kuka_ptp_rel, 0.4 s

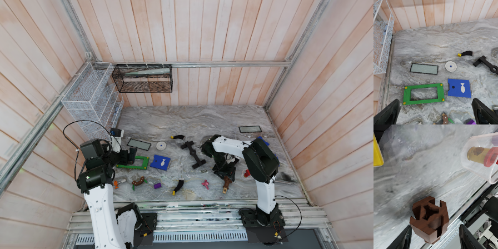R joints 39 116 77 -84 3 73, 184 -167 41, -40 -39 -83, -42 -73 54, 59. L joints 23 46 60 -53 27 21, 248 327 275, 81 -14 -58, -18 -98 -1, 92. Camera -117 59 880, 63 -1 -78, -2 -100 0

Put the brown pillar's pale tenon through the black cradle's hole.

R: PTP_REL {A1 0.07, A2 0.10, A3 -2.28, A4 2.07, A5 0.34, A6 0.09}
R: GRIP(58.6)
